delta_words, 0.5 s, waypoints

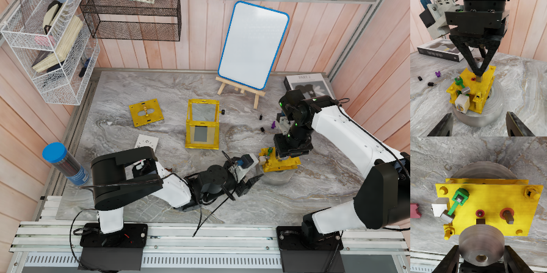R 278 705 382, -1 100 1, 99 1 15, 44. L 174 704 333, 86 16 48, 49 1 -87, 56. Camera 839, 2 84 54, 100 -2 0

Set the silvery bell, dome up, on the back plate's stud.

R right 1 down 15 near 2 ccw 1 close 44 L right 0 open 1
